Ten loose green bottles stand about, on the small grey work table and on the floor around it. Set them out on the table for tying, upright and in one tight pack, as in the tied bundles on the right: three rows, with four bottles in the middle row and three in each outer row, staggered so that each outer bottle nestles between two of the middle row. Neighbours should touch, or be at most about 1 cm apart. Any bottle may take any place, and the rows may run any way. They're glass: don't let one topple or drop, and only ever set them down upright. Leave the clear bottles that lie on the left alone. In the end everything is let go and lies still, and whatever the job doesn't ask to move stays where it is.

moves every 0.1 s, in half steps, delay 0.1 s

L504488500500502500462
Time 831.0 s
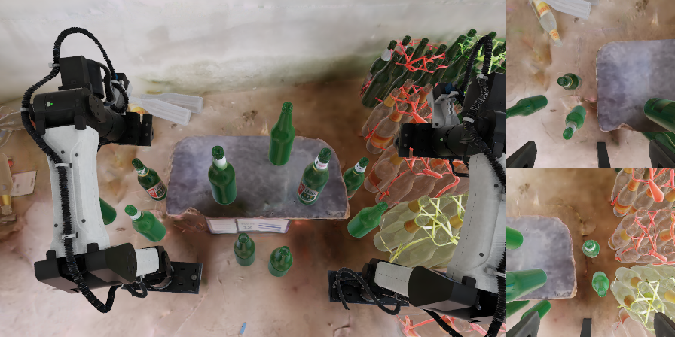C563 R591646342501587549600502495094 L428650351501590543600500497094

L506476498500502500462
L534458490502510500480
L557446479504518500500
L600460461508532498500
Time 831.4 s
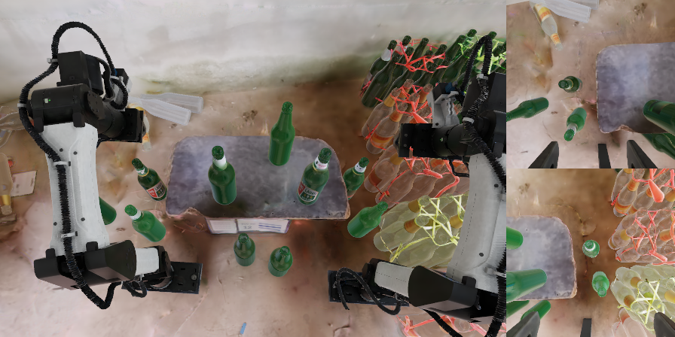C563 R591646342501587549600502495094 L432646352502589546600501492057

L626480448510538498500
L637502440512540495500
L636510444518538493500
L616512463520532491500
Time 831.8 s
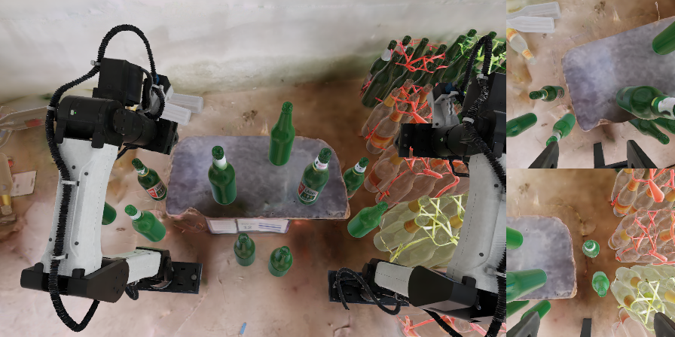C563 R591646342501587549600502495094 L455646343517588545593501464057

L605510481522528489500
L584504496520520489500
L572500499518518489500
L552492504516512491500
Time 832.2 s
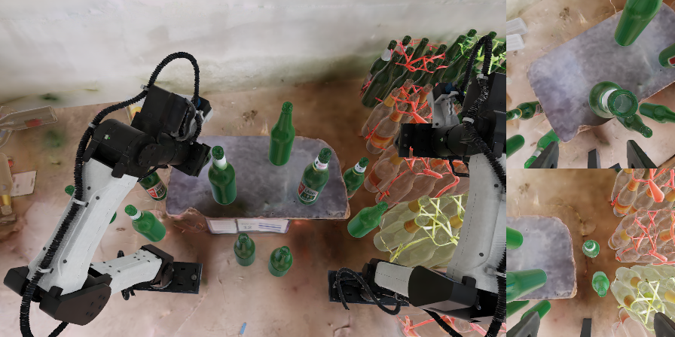C563 R591646342501587549600502495094 L470651338527586544585500448057

L538488502514508491500
L520484505512502493500
L510484506510498494500
L502484506508498494500
